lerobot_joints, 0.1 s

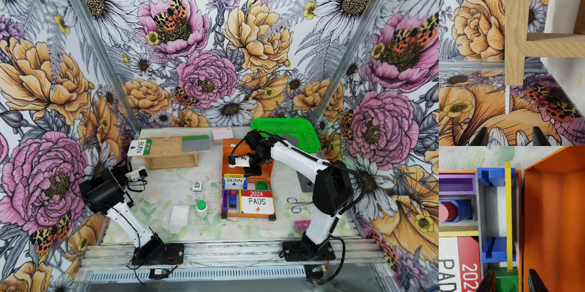R joints 31 103 85 -59 -12 -54, 311 -72 135, 8 30 -95, 99 -8 6, 31. L joints 43 116 33 80 41 90, 390 509 126, 100 2 -3, -3 -3 -100, 41. Camera -155 65 881, 65 -2 -76, -2 -100 0
{"right_j1.pos": 30.8, "right_j2.pos": 103.3, "right_j3.pos": 85.1, "right_j4.pos": -59.0, "right_j5.pos": -12.0, "right_j6.pos": -53.7, "right_grip.pos": 32, "left_j1.pos": 42.5, "left_j2.pos": 115.7, "left_j3.pos": 33.5, "left_j4.pos": 79.6, "left_j5.pos": 40.6, "left_j6.pos": 90.1, "left_grip.pos": 43}

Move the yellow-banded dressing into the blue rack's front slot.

{"right_j1.pos": 31.2, "right_j2.pos": 105.5, "right_j3.pos": 85.5, "right_j4.pos": -58.8, "right_j5.pos": -11.9, "right_j6.pos": -53.3, "right_grip.pos": 32, "left_j1.pos": 42.5, "left_j2.pos": 115.7, "left_j3.pos": 33.5, "left_j4.pos": 79.6, "left_j5.pos": 40.6, "left_j6.pos": 90.1, "left_grip.pos": 44}
